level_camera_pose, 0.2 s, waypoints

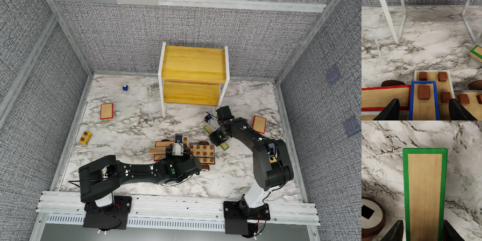R 197 947 415, -15 97 19, 78 0 62, 46. L 7 875 341, 4 50 86, 100 -1 -5, 60. Camera 981, 2 88 48, 100 -2 0
R549737354485597519578500562046 L502719335504550586600499495060

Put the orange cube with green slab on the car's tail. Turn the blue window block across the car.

R549737354485597519579500562000 L502719335503551586600501495000
